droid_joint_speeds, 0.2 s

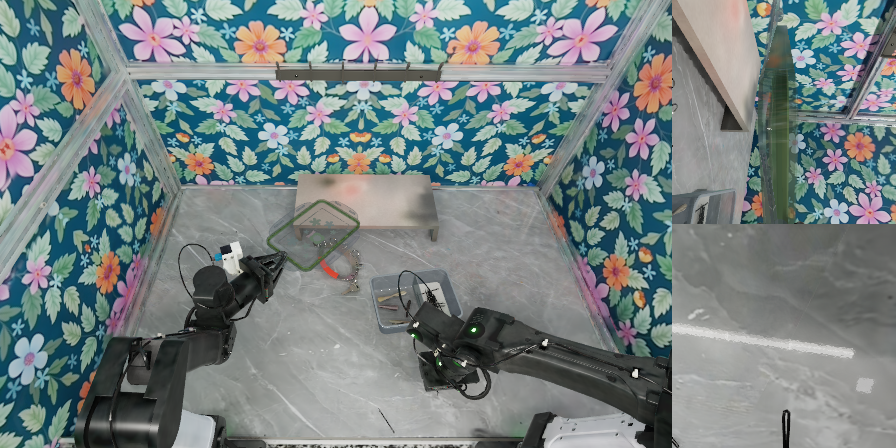R joints 52 76 47 -56 0 46, 134 -133 80, 5 6 -100, 13 -99 -5, 1. L joints -3 82 21 56 36 -88, 358 186 183, 77 -63 -10, 9 -6 99, 11. Camera -117 69 886, 63 0 -78, 0 -100 0

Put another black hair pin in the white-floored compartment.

[-0.14, 0.02, 0.28, -0.19, -0.02, -0.12, 1.00, 0.00, 0.00, 0.00, 0.00, 0.00, 0.00, 1.00]
